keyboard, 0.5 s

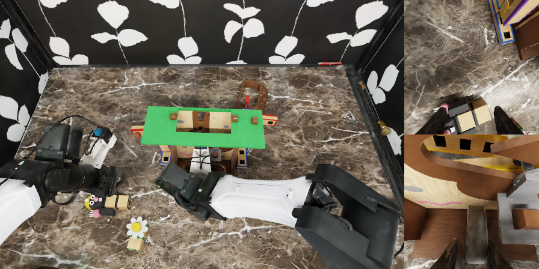R -6 670 297, 3 72 70, 100 2 -6, 35. L -234 615 258, 24 90 37, 94 -13 -31, 57. Camera 712, -1 85 53, 100 1 0

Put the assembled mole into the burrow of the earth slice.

R> d19 r9 s56 i1 q2 j1 L> d2 r2 s5 k4 q12 l2 x1
